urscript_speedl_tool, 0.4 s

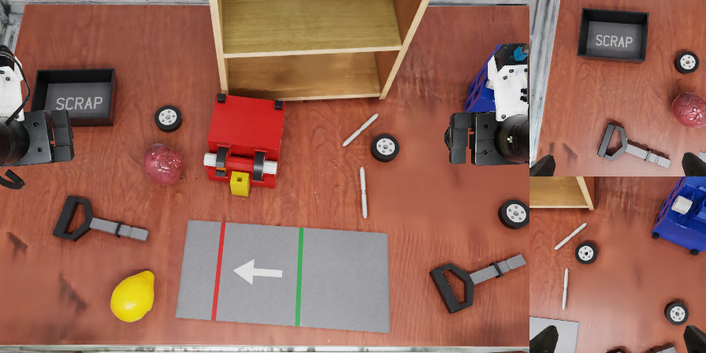R 311 619 312, -1 88 48, 100 -1 4, 94. L -325 624 310, -9 87 48, 99 3 13, 94. Camera 855, 0 93 37, 100 0 0

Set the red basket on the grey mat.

speedl(in_tool([-0.002, 0.000, -0.017, 0.01, -0.15, -0.01]), a=5) # right
rq_move(0) # right
speedl(in_tool([0.001, -0.001, -0.029, -0.02, -0.13, 0.00]), a=5) # left
rq_move(0) # left
